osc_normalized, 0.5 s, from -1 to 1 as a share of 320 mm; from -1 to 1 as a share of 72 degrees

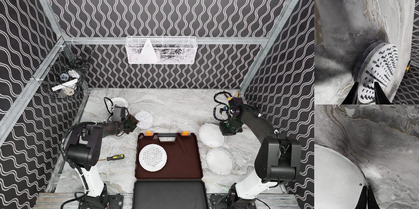R 318 -320 97, 13 2 -99, 13 -99 0, 3. L 419 172 43, 53 -47 -71, 52 -48 71, 27. Camera -123 48 879, 64 0 -77, 0 -100 0

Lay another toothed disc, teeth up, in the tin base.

[0.338, 0.191, 0.018, -0.001, 0.001, 0.000, 1.00, -0.006, 0.006, -0.003, -0.103, -0.116, 0.001, 0.49]
